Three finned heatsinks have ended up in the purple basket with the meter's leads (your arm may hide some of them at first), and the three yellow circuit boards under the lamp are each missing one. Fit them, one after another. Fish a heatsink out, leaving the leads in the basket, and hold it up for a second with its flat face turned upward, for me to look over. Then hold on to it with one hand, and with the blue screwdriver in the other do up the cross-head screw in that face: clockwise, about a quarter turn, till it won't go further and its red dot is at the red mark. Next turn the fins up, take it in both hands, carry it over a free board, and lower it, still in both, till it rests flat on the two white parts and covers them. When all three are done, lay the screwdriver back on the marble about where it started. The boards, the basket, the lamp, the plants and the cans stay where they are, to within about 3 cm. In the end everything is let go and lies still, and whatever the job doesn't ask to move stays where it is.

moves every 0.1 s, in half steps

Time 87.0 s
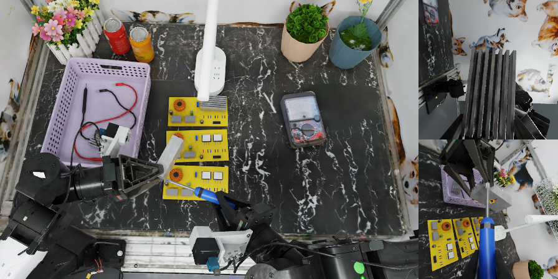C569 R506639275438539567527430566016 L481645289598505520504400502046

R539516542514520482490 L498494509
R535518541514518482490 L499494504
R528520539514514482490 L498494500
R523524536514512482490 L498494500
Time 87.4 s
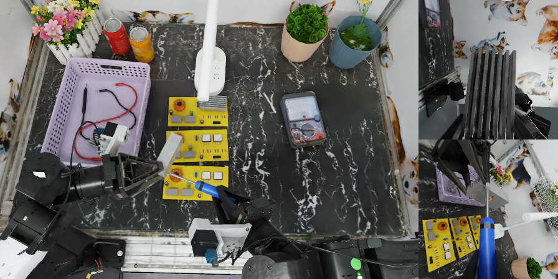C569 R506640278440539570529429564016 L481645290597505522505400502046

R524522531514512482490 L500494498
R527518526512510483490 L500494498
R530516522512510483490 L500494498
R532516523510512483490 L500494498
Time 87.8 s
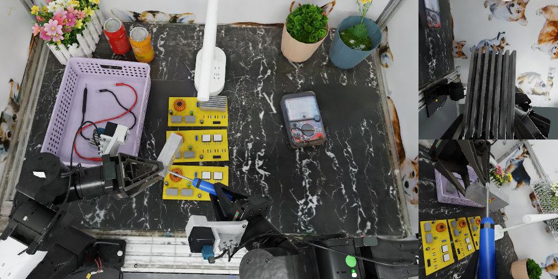C569 R505640279439538570529429564016 L481645290597505522505400502046

R534518521512512481490 L500494498
R534518523512512481490 L500494498
R534516521510512481490 L500494498
R531512519508510484490 L500494498
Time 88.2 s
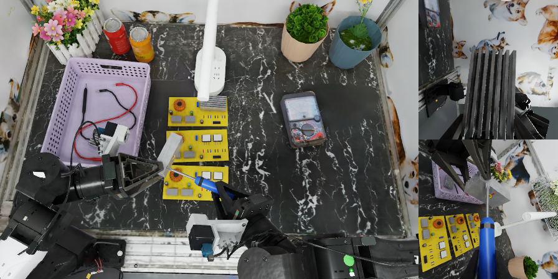C569 R506641280442539572527426562016 L481645290597505522505400501046

R526506512507508488490 L500496498
R516502508504506493490 L500496498
R509500504 L500496498
L500496498
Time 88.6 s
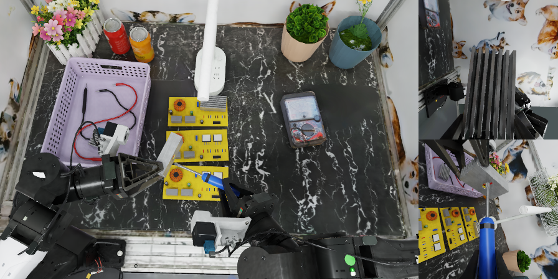C569 R509642282447540575525423559016 L481645290597505522504400501046

L500496498
R498498499
R497496497
R497496497
R498496499
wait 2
R498498499
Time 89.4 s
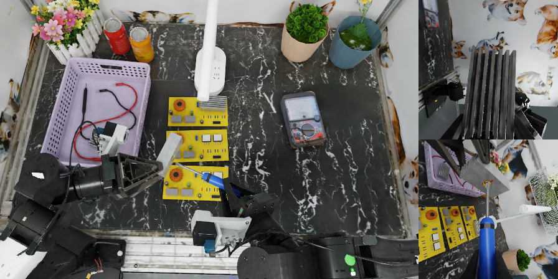C569 R509642282447540575525423559016 L481645290597504522504400501046

R498496499
R495500503
R492502508
R489502507
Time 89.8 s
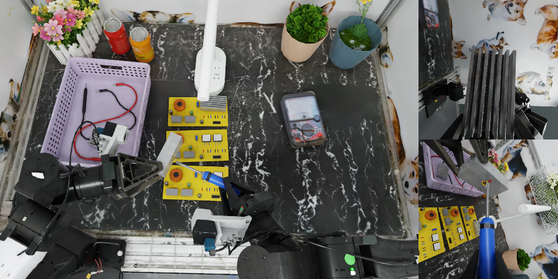C569 R509642283448539576527423558016 L481645290597504522504400501046

R485506508
R482510504
R483514506
R481518505500494498490
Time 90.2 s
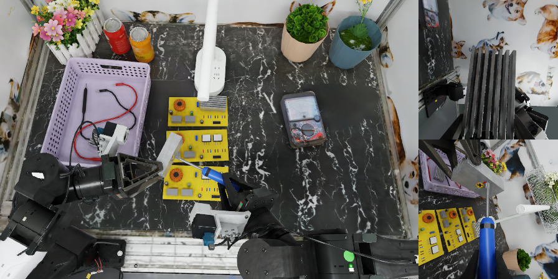C569 R509641284448538576529424558016 L481645290598504522504400501046

R484518502501494496490
R485518497501494496490
R487516497501494496490
R489516496499494496490
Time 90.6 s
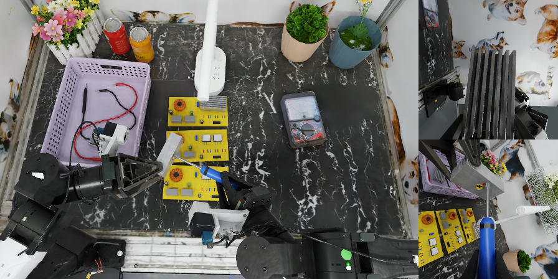C569 R508642285447538576529424558016 L481645290598504522504400501046

R489518496499494494490
R491516496499494494490
R491514496501496496490
R493512498
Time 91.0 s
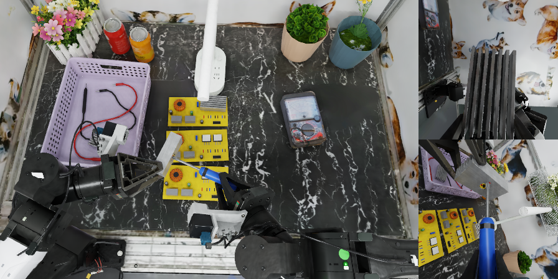C569 R507643285447539575527423558016 L481645290597504522504400501046

R493506498
R495502497
R495498497
R496498499
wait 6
R498498500
R499500502
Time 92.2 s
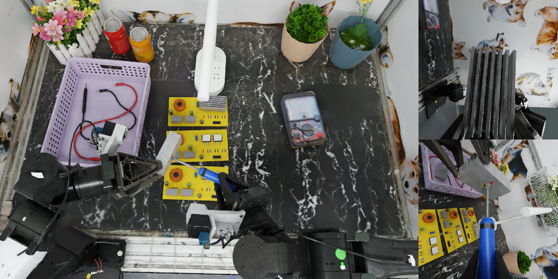C569 R507644285447539575526423558016 L481645290597504523504400501046

R499502504
R499504504
R499506504
R501508504
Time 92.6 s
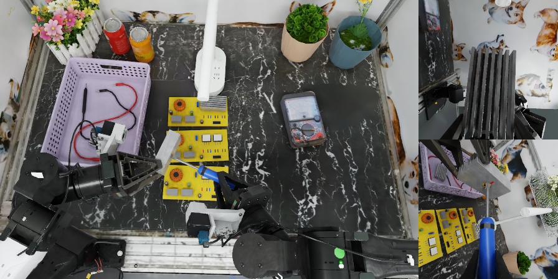C569 R507644286447538576526423558016 L480645291597504524504400501046

R501510504 L501500496
R503512505 L501500496
R501510504 L503500495
R500508502 L502500493
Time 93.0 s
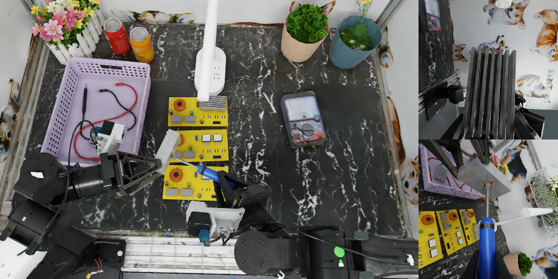C569 R507644286446538575527423558016 L480645291597504525504400501046

R498506500 L502500493
R498504500 L502500493
L502500493
L503500495
L503500495
L503500495
L503500495
L503500495
L503500495
L501500496
L501498496
L501498496
L501498496
L501498496
L501498496
R507496496 L501498496
R514494490 L501498496
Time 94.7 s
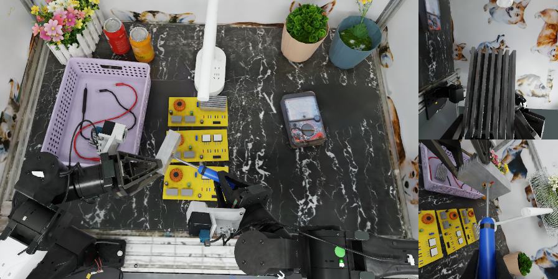C569 R507644286446539575526423558016 L481645291597505524504400502046

R521492483 L501498496
R525492477
R529486475 L499498502
R529482475 L495498512500492500490
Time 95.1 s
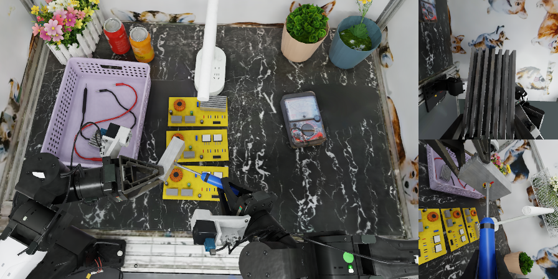C569 R509643282445540573525424560016 L482644287599504516504400501046

R526482481 L493500520500488500490
R525488494504508499490 L492502529499482502490
R526494506505510497490 L491504531499482502490
R522502513507510494490 L492504529499482502490
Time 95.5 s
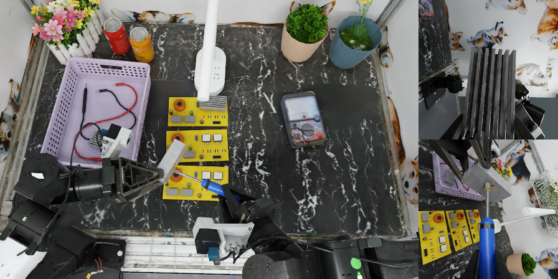C569 R509642279443540572525426562016 L482644287599503515503400500046

R515502519507508494490 L494506526499484502490
R515500519507508496490 L495506522499486502490
R509502519507506496490 L495506515499490502490
R504504518505504497490 L498506509
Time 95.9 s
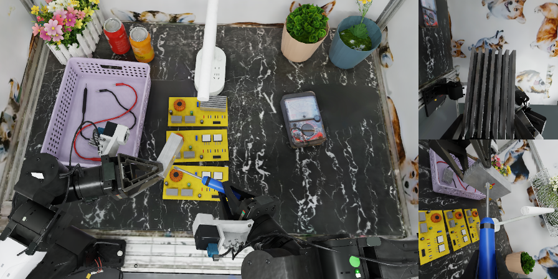C569 R509642281444540573527425561016 L481644290598504521504400501046

R504508516505504497490 L499504502
R502512516505502495490
R501516512504502493490
R503516512506502492490
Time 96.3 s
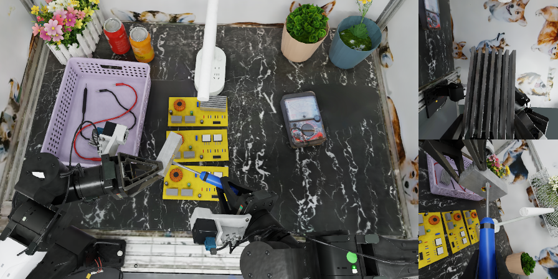C569 R508642282444539573528426561016 L481645290597505523505400501046

R506516507506502492490
R510514506506502492490
R512512505505502495490
R512510505505504495490
